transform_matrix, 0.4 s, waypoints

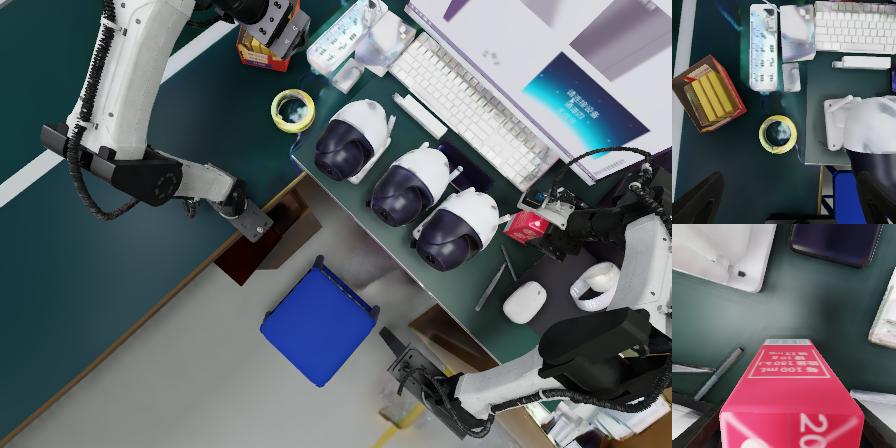R 410 -237 75, -6 25 -97, 98 20 -1, 83. L 276 350 311, 46 -2 -89, -2 -100 1, 94. Camera 37 17 803, 11 10 -99, 67 -74 0
right matrix: -0.191 0.980 -0.063 0.410 0.948 0.200 0.249 -0.237 0.256 -0.012 -0.967 0.075; gripper: 0.083
left matrix: 0.886 -0.018 0.464 0.276 -0.010 -1.000 -0.019 0.350 0.464 0.012 -0.886 0.311; gripper: 0.094

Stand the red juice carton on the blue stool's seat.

right matrix: -0.180 0.982 -0.055 0.410 0.951 0.188 0.245 -0.238 0.251 -0.009 -0.968 0.076
